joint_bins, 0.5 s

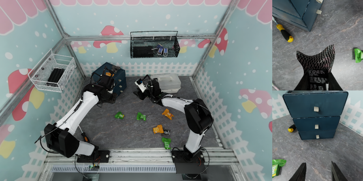R joints 33 105 68 10 -20 -9, 417 27 168, 53 73 -43, 81 -59 -1, 44. L joints -22 81 79 -63 -6 -10, 312 200 208, 42 -6 -91, -16 -99 -1, 30. Camera -136 30 859, 63 0 -78, 0 -100 0

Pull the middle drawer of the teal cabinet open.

134 166 159 138 128 130 123 128 128 128 128 127 128 0
